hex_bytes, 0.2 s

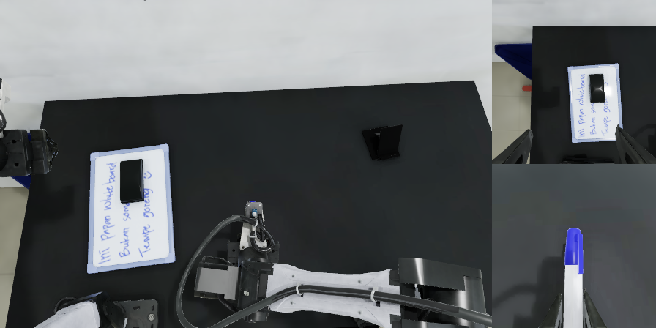R 13 744 105, 0 77 64, 100 0 -1, 18. L -357 500 204, -5 90 44, 100 2 7, 82. Camera 807, 0 94 34, 100 0 0

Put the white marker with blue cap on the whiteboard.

83A6AC8179237FE6A2F2B7FE7FF8038077FE7F51AC
